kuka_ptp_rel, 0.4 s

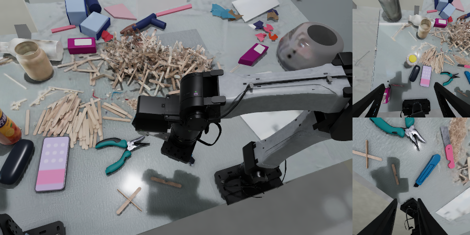R joints 69 79 64 -73 5 18, 93 -101 142, 8 0 -100, 77 -63 7, 40. L joints 13 75 97 -84 7 12, 269 351 324, 48 -1 -88, -1 -100 1, 95. Camera -119 37 703, 46 -25 -85, -32 -94 11

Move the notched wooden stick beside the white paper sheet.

R: PTP_REL {A1 3.90, A2 8.46, A3 -3.66, A4 10.20, A5 -2.46, A6 -1.27}
R: GRIP(39.5)
